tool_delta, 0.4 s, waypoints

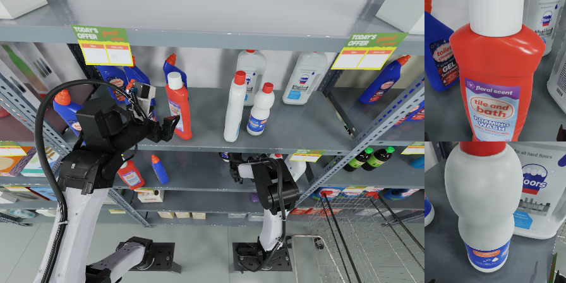R 275 771 450, 83 42 37, 41 -1 -91, 83. L -137 349 387, 46 23 86, 88 0 -47, 91. Camera 898, 2 78 63, 100 -2 0

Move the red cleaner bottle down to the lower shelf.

R530490573501499499509 L515501571500500500501
